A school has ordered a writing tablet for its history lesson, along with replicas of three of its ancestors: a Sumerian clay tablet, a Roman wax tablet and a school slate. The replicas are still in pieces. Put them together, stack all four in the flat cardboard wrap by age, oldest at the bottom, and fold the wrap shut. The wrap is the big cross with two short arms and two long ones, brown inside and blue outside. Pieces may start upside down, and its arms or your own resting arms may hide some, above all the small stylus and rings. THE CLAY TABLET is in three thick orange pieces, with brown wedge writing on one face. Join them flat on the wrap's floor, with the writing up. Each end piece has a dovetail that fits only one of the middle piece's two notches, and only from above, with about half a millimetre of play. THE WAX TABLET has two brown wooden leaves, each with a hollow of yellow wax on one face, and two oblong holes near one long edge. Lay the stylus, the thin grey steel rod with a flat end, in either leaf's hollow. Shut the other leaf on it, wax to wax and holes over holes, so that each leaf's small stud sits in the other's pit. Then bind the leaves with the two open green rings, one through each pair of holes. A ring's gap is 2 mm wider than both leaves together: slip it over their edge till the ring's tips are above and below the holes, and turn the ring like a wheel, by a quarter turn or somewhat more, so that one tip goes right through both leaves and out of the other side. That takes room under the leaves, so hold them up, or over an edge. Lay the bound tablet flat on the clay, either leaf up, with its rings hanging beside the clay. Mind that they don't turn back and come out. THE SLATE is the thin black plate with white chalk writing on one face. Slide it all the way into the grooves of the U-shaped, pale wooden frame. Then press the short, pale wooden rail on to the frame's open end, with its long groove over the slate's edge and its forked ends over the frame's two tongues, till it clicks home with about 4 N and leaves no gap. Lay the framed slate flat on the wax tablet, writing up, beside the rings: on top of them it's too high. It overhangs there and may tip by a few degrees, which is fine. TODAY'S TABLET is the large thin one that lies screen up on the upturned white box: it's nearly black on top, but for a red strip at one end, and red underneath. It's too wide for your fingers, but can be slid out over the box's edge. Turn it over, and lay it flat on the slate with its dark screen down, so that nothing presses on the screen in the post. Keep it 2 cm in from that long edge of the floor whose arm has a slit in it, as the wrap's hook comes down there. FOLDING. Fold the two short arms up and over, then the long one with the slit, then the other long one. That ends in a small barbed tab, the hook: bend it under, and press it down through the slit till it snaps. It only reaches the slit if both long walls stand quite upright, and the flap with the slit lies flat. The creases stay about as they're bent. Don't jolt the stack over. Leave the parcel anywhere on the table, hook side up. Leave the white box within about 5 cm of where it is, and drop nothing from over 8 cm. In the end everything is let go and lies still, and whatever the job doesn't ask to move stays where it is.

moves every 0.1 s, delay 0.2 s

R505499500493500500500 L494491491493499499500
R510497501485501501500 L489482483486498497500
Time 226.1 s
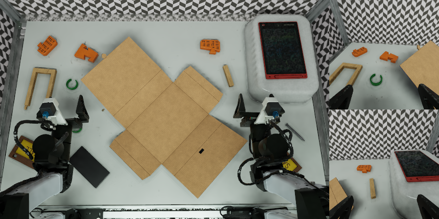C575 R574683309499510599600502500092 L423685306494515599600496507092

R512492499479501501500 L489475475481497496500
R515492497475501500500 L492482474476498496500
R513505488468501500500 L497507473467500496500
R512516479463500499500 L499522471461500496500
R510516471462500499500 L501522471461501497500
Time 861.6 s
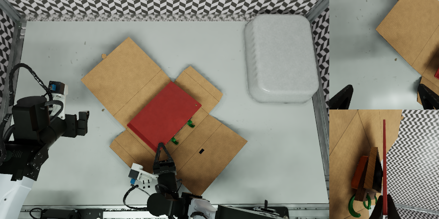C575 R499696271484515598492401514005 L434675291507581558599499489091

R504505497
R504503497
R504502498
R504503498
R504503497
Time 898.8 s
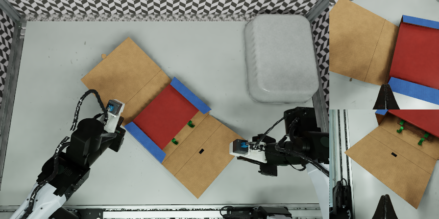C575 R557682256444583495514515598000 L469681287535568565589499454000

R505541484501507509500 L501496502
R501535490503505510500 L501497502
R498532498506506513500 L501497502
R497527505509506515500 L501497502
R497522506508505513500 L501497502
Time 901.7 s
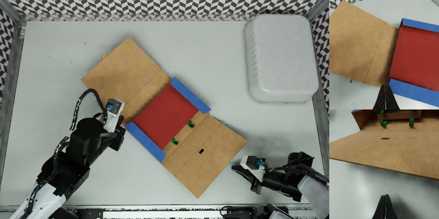C575 R559709252420554526542519589000 L470680288535566566589498454000

R498502497
R498502497
R488503500
R478503503500498500500
R471503506
R472501513
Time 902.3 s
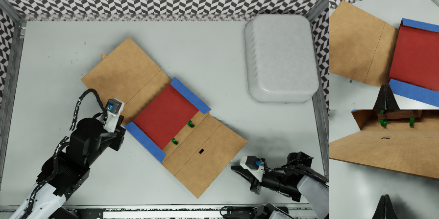C575 R556710251419554524540519590000 L470680288535566566589498454000

R482496516499504501500
R490490517499506502500
R495482516497504499500
R494477513495501497500
R493473513493498495500
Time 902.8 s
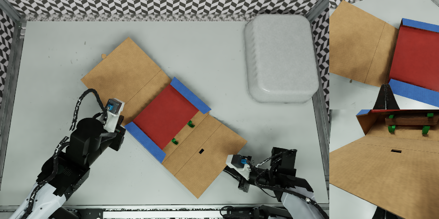C575 R548708253419554524539519590000 L470680288535566566589498454000

R493473512492498493500
R492476511491498492500
R491478511492498491500
R490479512492498491500
R490480512492498491500
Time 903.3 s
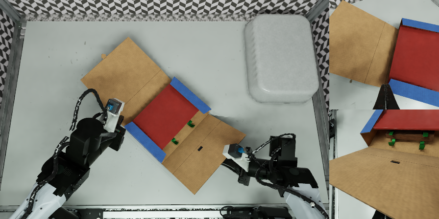C575 R544696258421559515535524590000 L470680288535566566589498454000

R489482514492498490500
R488484515493498490500
R487485517494498490500
R487485517495498490500
R486487518496498490500
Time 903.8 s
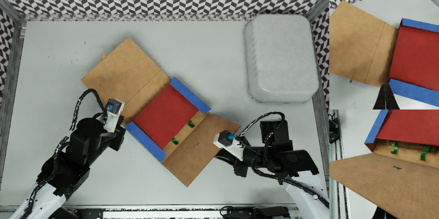C575 R538688262426567504533530590000 L470680288535566566589498454000

R485488519497498490500
R485490520498498490500
R484490520498498490500
R483492521498498489500
R482494521499498489500
